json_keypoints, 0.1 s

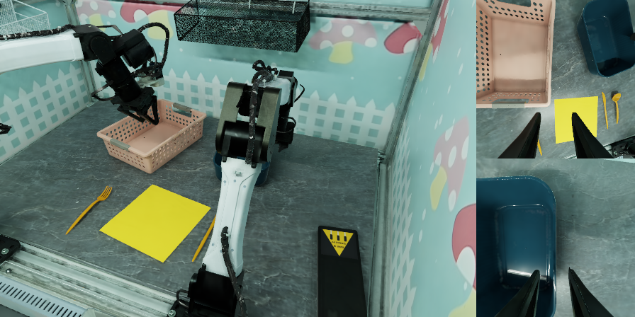R 516 -261 87, 34 15 -93, 19 -98 -9, 40. L 382 49 191, 32 -19 -93, -17 -98 14, 45. Camera -298 -460 656, 76 28 -59, 35 -94 0
{"right": {"points": [474.7, -279.4, 197.9, 510.6, -232.0, 89.5, 521.6, -290.3, 84.0]}, "left": {"points": [343.1, 70.9, 301.9, 376.3, 16.7, 195.1, 387.6, 80.4, 186.2]}}

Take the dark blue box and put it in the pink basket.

{"right": {"points": [481.3, -277.3, 182.6, 519.0, -228.5, 75.4, 528.5, -287.4, 68.7]}, "left": {"points": [343.2, 70.9, 302.0, 376.3, 16.1, 195.2, 387.8, 80.9, 186.2]}}
